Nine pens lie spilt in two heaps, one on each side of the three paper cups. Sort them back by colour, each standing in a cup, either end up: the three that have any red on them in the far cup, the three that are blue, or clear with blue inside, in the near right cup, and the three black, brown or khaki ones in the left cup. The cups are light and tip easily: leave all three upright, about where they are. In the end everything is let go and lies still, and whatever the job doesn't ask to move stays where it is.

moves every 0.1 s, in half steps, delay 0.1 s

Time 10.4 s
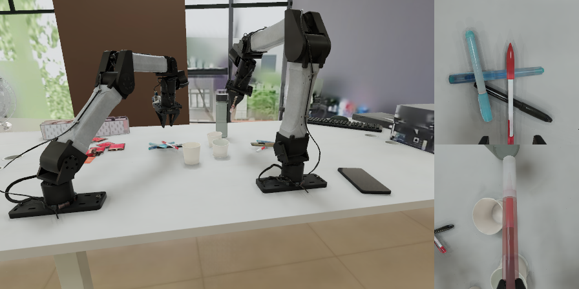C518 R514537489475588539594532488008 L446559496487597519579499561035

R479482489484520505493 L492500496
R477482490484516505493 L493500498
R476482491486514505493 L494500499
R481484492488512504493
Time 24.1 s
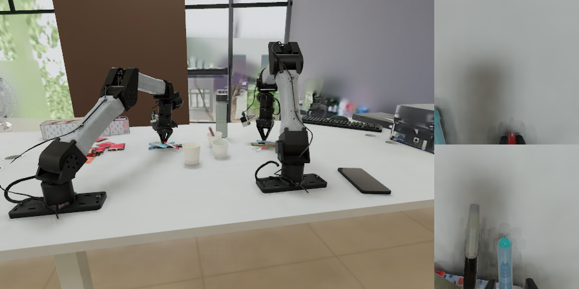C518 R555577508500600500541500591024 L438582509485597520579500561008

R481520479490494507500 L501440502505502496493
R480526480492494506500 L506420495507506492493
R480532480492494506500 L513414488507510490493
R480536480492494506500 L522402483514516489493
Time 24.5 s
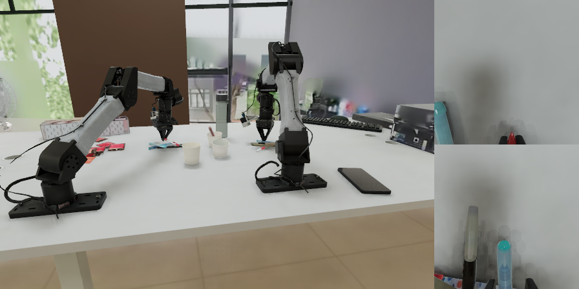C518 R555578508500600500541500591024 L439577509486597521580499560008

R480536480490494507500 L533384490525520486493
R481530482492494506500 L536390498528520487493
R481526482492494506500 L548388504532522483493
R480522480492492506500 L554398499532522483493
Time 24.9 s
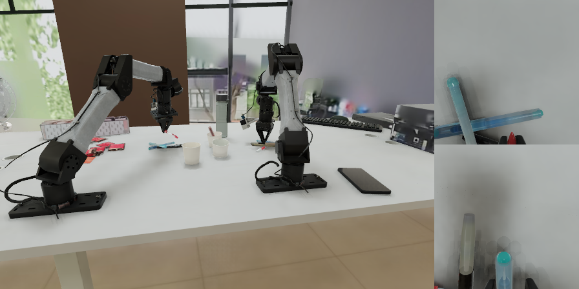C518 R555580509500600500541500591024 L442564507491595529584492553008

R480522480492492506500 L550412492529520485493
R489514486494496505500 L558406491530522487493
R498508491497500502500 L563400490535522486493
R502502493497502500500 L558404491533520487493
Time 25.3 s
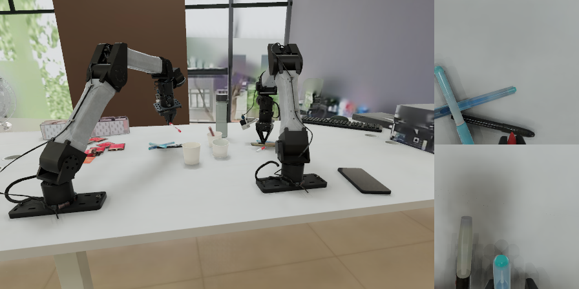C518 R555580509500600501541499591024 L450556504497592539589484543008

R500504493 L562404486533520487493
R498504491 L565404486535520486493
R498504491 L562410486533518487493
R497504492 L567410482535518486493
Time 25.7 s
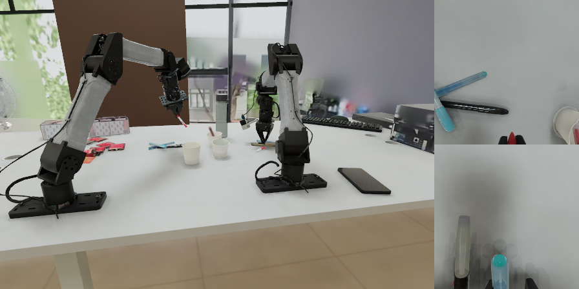C518 R555580509500600501541499591024 L460547499505588548592477532008

R497504492 L568408484536518485493
R497504492 L555420486532516486493
R497504492 L550420487530514487493
R497504492 L544424489529512488493
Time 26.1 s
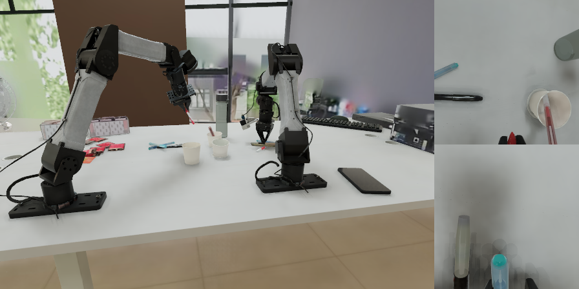C518 R555580509500600501541499591024 L469541495513582556593471521008

R497504492 L534434492524510489493
R497504492 L530436490523510490493
R497504492 L526438491520508490493
R497504492 L518442494518506491493
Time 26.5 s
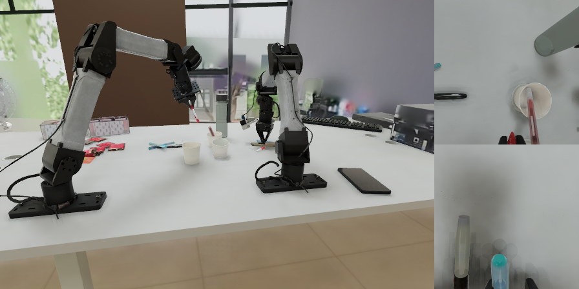C518 R555580509500600501541499591024 L474538493516579559594469516008

R497502492 L514446495517504492493
R497502492 L509448496517504492493
R498504494 L506450498514502492493
R499504496 L504450499514502492493
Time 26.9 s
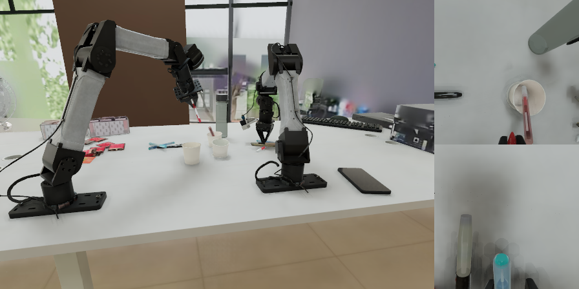C518 R555580509500600501541499591024 L476537492517578560594469513008

R498504497 L503458500511502492493
R496502495 L500466500510500493493
R496502495 L500472500508500494493
R498502497 L499478498505500494493
R499502496 L499482498504500495493
R498502497 L498488497502498496493
R498502497 L498488497
R498502497 L499488498504498495493
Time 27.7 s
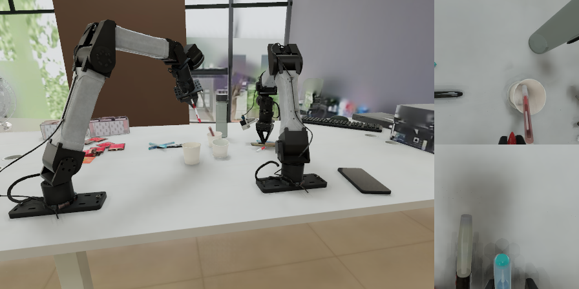C518 R555580509500600500541499591024 L476537491517579560594470514008

R498502497 L500486500504500495493
R498502497 L500486500504500495493
R498502497 L502486499505500494493
R498502497 L502486499504500495493
L502486499504500495493
L503482500505500494493
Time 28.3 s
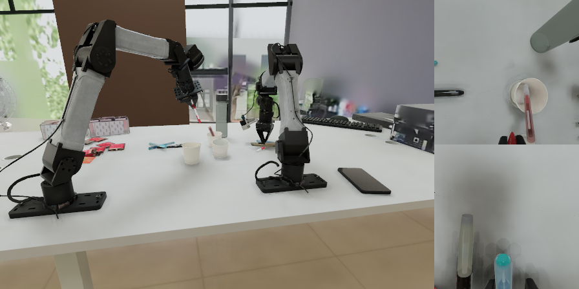C518 R555580509500600500541500591024 L476537491516579559594470514008

L501482502505500494493
L501482502505500494493
L503482500505500494493
L503482500505500494493
L501482502505500494493
L501482502505500494493
R500506497498500501476 L510456513515506486493
R502510496497500500476 L518428524524512479493
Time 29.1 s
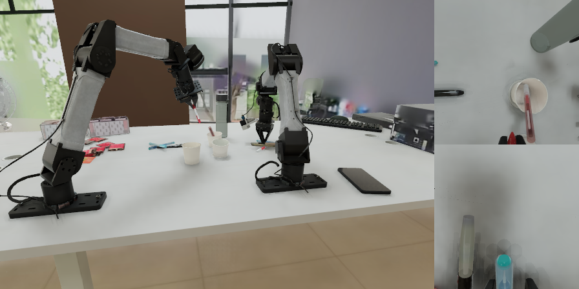C518 R555580509500600500541500591009 L476537491516579559594470514008

R502512496497500500492 L522416529527514477493
R499512496497500500494 L530410533533524477493
R499512496497500500494 L531408537534530479493
R495484494498500504494 L538416547539536478493
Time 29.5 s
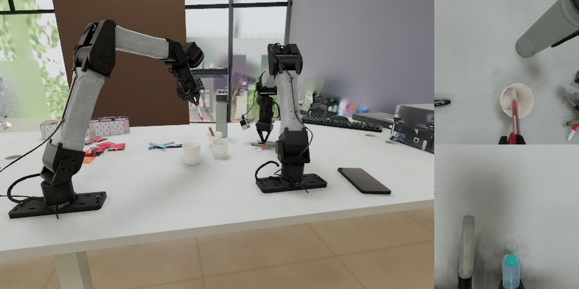C518 R555580509500600500541500591007 L480533495525573563593464504008

R493456490498500507494 L543428550540538480493
R489430488501502512494 L548428549543542477493
R486404495509502516494 L549428548544544479493
R481386492517506522494 L548432546546544478493
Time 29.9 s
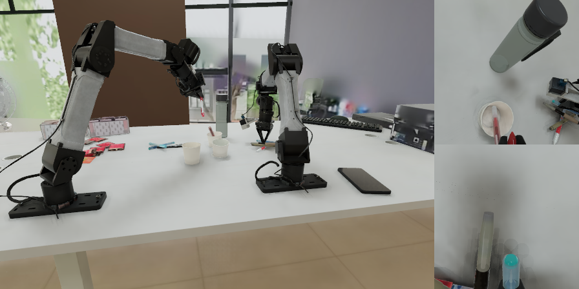C518 R553578505496600495541506591007 L485527501541562567589459483008

R475376484522508529494 L547436545546544478493
R464374482527508532494 L546448540544544479493
R455386481529508535494 L545456536543544480493
R459414483525506529494 L535460526538536484493
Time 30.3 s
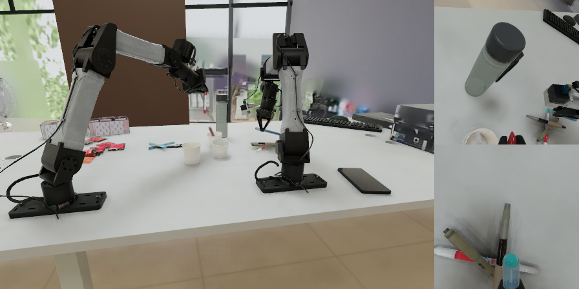C518 R549562503482598506544502590007 L490523508557547567581456462008

R453424481522504529494 L531460521536534485493
R447426480523504527494 L529460518537532482493
R444426480523502527494 L526462518535532483493
R440416478527504529494 L525458519539534483493
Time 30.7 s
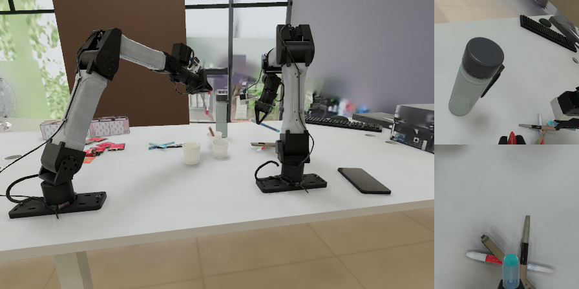C518 R544554497471595511547504588007 L494522511567537564573458447008

R433412478530504533494 L526450521544536482493
R444424482527504529494 L522446516541532481493
R445426484527504529494 L521450514544534482493
R445430484529504531494 L521450511547538479493
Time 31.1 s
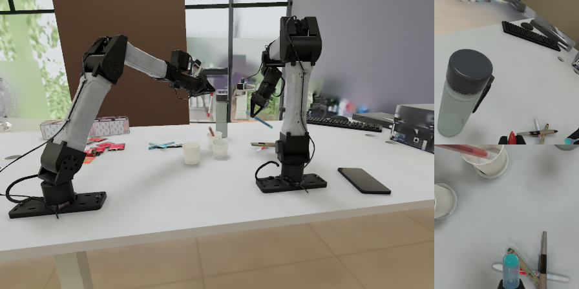C518 R536546492459589520549503587007 L497524514577528558564460435008

R445434484529504531494 L521452511551542478493
R449434486530504530494 L517458509553542480493
R458438497529504525494 L515468503551542481493
R464446502526504521494 L513474498551540481493
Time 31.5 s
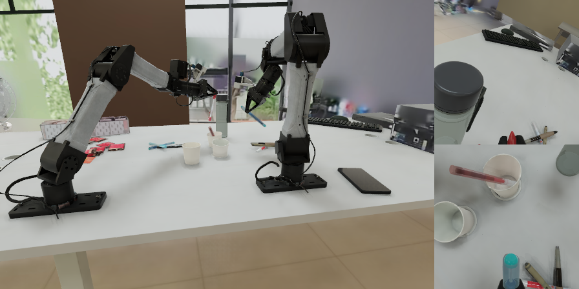C518 R530541486450582527551503586007 L500527518586516548550466421008

R472452509523502517494 L508494491542532483493
R478458511521502514494 L503514485533524487493
R483462511520500510494 L499514483526518491493
R486464511519500508494 L494528482521514491493
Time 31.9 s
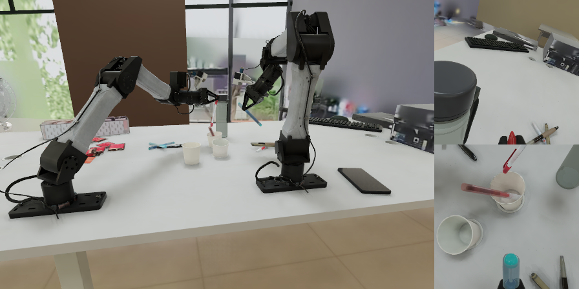C518 R527539486446578530552503585007 L502533518592508539540471413008

R487464510519500505494 L489542483520510493493
R490466510519498505494 L488558484518508494493
R490466510518498504494 L488564484516506495493
R498470511516500501494 L486552485516506495493
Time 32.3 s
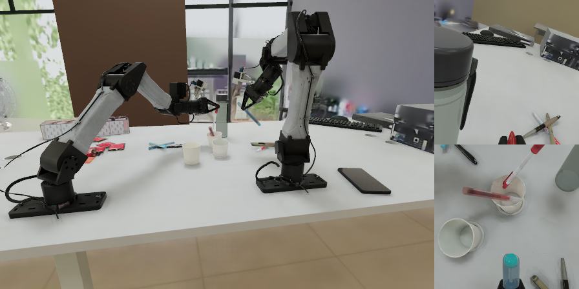C518 R527539486446578531553503585007 L502545516592507538538472412008

R507470512514504499494 L486538485518506494493
R507470512514502499494 L489516488520506493493
R505470514514502499494 L490502490520506493493
R504470512514502499494 L488492491517506492529
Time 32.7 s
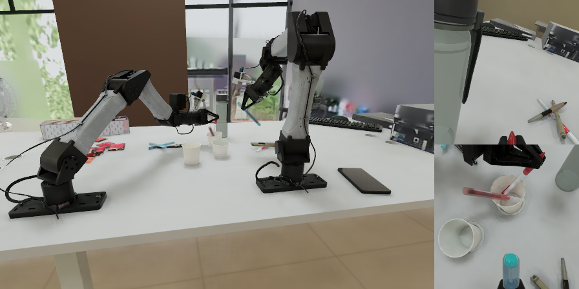C518 R527539486446578531553503585007 L501553515592507538538472412008

R502470513514502499494 L488486491515506493529
R502470513514502499494 L488484491514506495521
R502470513514502499494 L490488493512506496500
R502470513514502499494 L490490493512506496500
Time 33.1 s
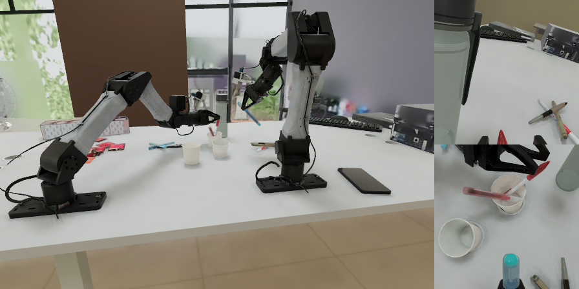C518 R527539486446578531553503585007 L501553515593505537537474411035

R504470512514502499494 L490490493512504496500
R504470512514502499494 L473470485515506496500
R502472513514500499494 L459452479516506495500
R502476513512500499494 L445448471515508503500
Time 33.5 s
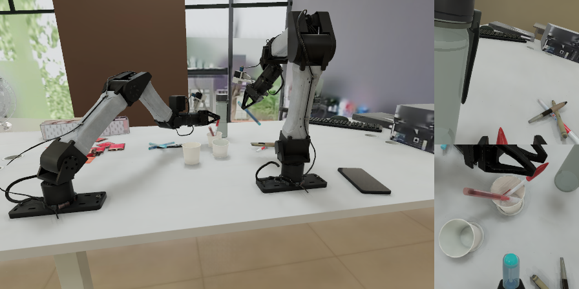C518 R527538486446578532553502585007 L500556514593507537537472411035

R502478513512500499494 L440426470519512505500
R502478513512500499494 L451400475530520513500
R504482512512500499494 L463400478536526518500
R504482512512500499494 L469426473534530525500
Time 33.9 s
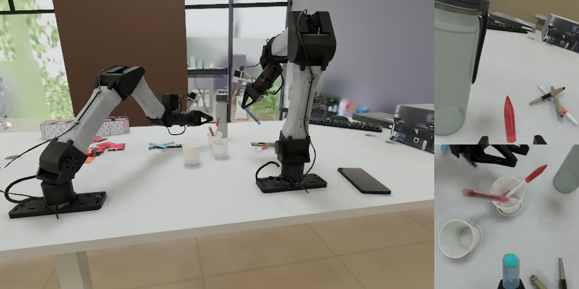C518 R527537486446577533553502585007 L492552512593512534536478409035

R502482513512500499494 L473446471530532530500
R502482513512500499494 L469456466527534532500
R501482512512500499494 L464456462525534533500
R501482512512500499494 L457452463527532535500
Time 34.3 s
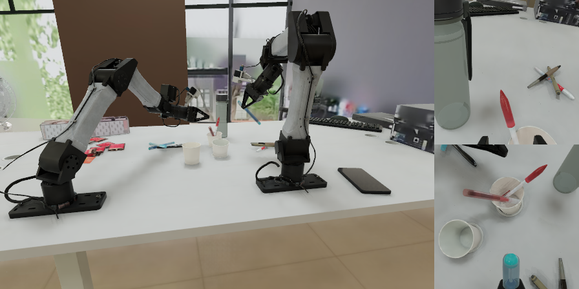C518 R527537486446577533553502585007 L489551511593527524527491404035

R504482512512500499494 L451454462525530536500
R504482512512500499494 L449466459521532537500
R501482512512500499494 L446482453515532536500
R501482512512500499494 L445490451514532535500
